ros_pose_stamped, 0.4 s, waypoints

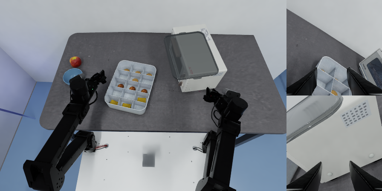R 249 -313 158, 94 16 -31, 0 -89 -46, 38. L 311 245 214, 95 -21 -23, -4 -81 59, 41. Camera -181 10 885, 48 2 -88, 1 -100 -2
right_pose: {position: {x: 0.2495, y: -0.3127, z: 0.1579}, orientation: {x: -0.798, y: 0.132, z: -0.554, w: 0.195}}
right_gripper: {position: 0.0385}
left_pose: {position: {x: 0.3114, y: 0.2453, z: 0.2140}, orientation: {x: 0.767, y: 0.168, z: 0.561, w: 0.262}}
left_gripper: {position: 0.0413}

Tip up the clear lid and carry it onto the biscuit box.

right_pose: {position: {x: 0.2591, y: -0.3299, z: 0.1835}, orientation: {x: -0.778, y: 0.232, z: -0.462, w: 0.358}}
right_gripper: {position: 0.0373}
left_pose: {position: {x: 0.4177, y: 0.1294, z: 0.2589}, orientation: {x: 0.723, y: 0.236, z: 0.457, w: 0.462}}
left_gripper: {position: 0.0406}
